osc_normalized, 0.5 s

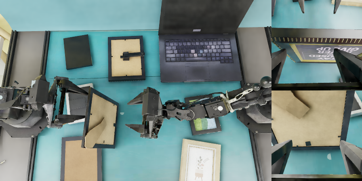R -40 55 163, 8 85 -52, 100 -10 -1, 65. L -16 193 207, -4 -91 -42, -100 5 -1, 65. Camera -161 32 830, 29 0 -96, -2 -100 0

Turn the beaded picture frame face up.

[-0.004, -0.046, 0.133, 0.039, -0.004, 0.004, -1.00, -0.006, -0.051, -0.006, 0.000, 0.000, 0.000, -1.00]
